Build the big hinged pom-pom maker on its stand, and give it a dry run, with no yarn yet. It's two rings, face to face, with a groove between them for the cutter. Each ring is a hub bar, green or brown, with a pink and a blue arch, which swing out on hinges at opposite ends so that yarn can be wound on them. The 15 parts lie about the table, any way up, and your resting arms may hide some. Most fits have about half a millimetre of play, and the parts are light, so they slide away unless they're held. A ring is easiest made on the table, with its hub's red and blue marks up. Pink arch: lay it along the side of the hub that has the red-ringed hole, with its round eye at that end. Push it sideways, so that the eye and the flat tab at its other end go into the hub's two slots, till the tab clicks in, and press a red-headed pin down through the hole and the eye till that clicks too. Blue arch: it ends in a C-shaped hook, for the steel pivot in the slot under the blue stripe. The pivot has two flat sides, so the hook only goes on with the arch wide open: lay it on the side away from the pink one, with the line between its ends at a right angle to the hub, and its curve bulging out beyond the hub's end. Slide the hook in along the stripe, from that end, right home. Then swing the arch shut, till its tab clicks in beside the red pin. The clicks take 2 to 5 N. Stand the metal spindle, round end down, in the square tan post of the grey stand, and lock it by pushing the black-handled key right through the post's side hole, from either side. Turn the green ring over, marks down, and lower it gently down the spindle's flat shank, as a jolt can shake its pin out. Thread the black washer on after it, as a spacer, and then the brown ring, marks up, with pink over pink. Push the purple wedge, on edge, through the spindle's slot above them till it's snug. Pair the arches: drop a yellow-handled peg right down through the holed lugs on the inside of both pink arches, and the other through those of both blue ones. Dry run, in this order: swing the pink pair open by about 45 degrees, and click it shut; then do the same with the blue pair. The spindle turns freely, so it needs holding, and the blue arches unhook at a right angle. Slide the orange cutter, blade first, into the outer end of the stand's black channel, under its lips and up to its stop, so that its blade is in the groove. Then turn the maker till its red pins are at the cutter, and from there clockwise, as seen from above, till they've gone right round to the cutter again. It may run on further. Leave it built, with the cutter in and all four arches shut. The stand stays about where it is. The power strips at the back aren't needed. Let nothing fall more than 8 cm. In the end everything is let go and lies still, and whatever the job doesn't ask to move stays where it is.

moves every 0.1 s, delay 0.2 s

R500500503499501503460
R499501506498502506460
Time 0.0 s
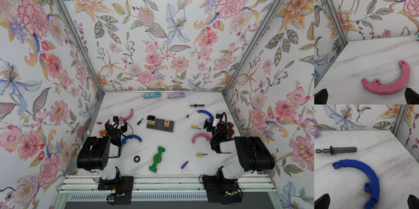C551 R604701383521529593598493481094 L431696379480516597597517518094

R498501512495504512460
R497499518494506517479
R496500520492508522488
R495503519490509524500
R495506516489510525500
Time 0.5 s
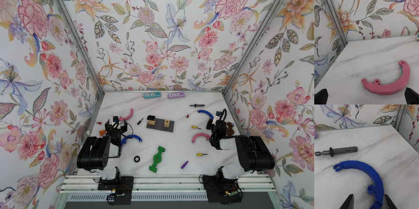C551 R604701387520535591597502478035 L431696379480516597597517518094

R495509515488510525500
R494513515487509526500
R494517515485509526500
R494517514485509526500
R494515513486509526500
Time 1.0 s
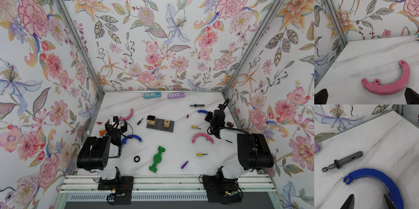C551 R602699396517549585590526466034 L431696379480516597597517518094

R495514513486510526500
R496513513486510526500
R496512514486510526500
R495512513486510526500
R495512512486510526500
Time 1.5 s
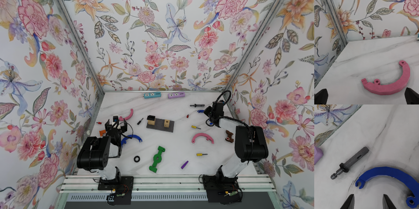C551 R600701405508564576575546453034 L431696379480516597597517518094

R494512512486510526500
R494512512486509526500
R493511512486509526500
R493510512486509526500
R493509512486509526500
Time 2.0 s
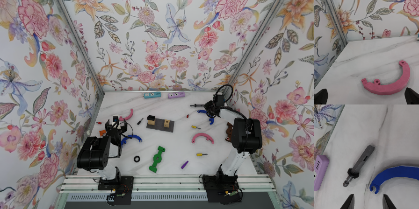C551 R599703413495574567553559439034 L431696379480516597597517518094

R493509512486509526500
R493509511485509526500
R492510511485509526500
R492509510485509526500
R491512507487508523500
